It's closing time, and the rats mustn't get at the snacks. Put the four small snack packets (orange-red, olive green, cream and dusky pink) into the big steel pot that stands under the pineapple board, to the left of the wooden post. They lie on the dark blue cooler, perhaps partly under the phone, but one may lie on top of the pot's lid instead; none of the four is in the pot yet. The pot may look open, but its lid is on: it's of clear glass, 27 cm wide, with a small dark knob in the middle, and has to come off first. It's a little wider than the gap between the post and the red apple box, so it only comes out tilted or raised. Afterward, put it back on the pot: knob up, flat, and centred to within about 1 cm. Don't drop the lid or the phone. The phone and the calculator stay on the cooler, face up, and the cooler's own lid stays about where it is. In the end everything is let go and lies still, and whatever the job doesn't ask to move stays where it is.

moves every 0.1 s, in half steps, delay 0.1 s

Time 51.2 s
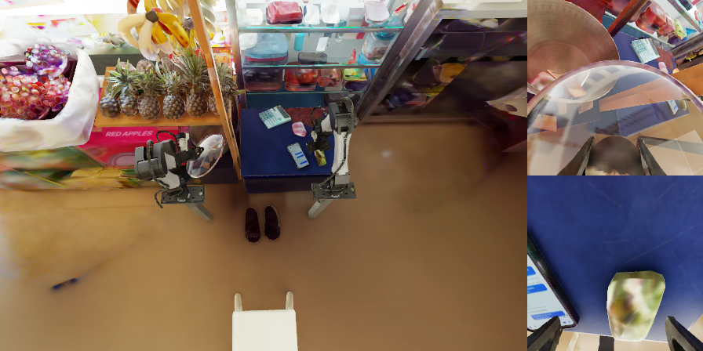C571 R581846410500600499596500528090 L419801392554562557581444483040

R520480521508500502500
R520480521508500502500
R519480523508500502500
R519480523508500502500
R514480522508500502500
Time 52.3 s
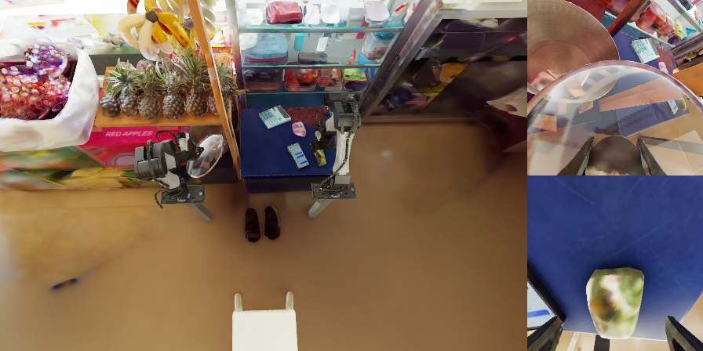C571 R586845411500600500597500526090 L419801392554562557581444483040

R500488516506498501500
R499496506
hold
hold
hold
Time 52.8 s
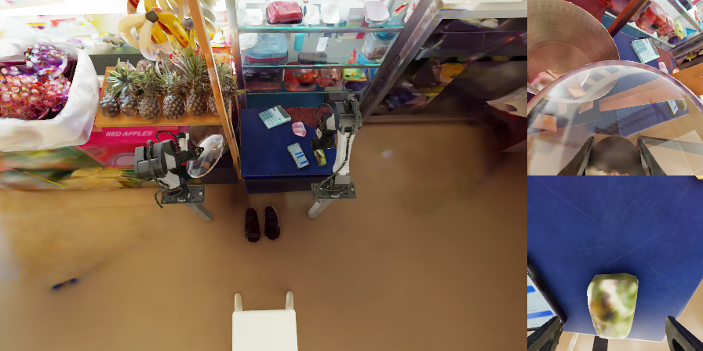C571 R586844413499600502596500527090 L419801392554562557581444483040

R499528496500502500500
R497554493500504500500
R498570491
R497580487
R497564493
R498550502
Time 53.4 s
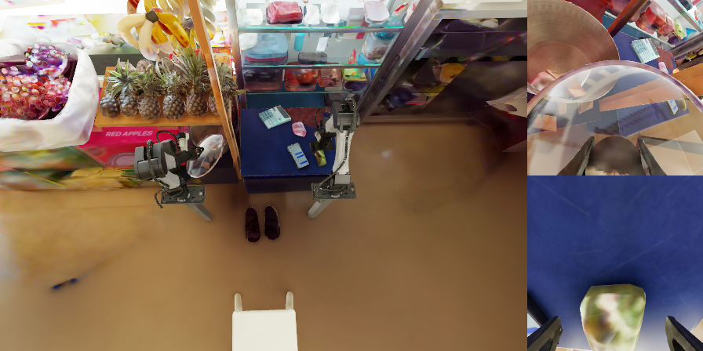C571 R586851411499600501596500527090 L419801392554562557581444483040

R497534503
R498528498
R497524493498504500495
R498522489498504500495
R499522487496504499491
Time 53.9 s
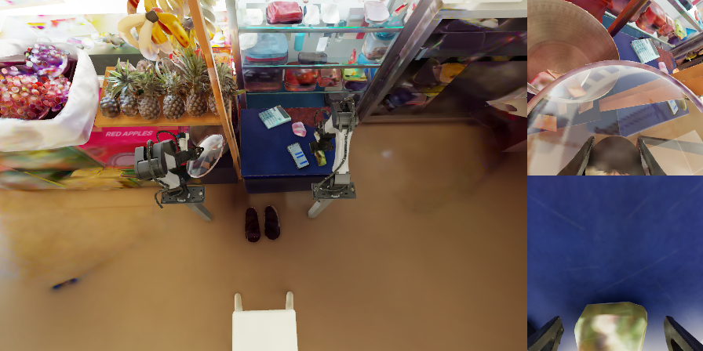C571 R586854414499600504596500527086 L419801392554562557581444483040

R497522485496502499491
R499520485496502499491
R500510492498502500491
R500504498500502500491
R500502500500500500491
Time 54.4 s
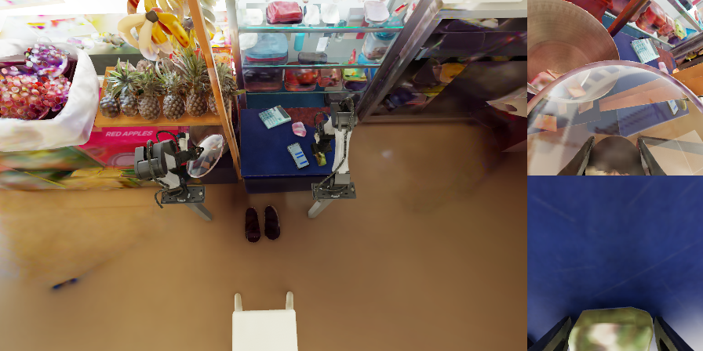C571 R586856412500600503597500525069 L419801392554562557581444483040

R500502498500500500491
R498502498498500500491
R499502496498500500491
R499502496498500500491
R499502496498500500491
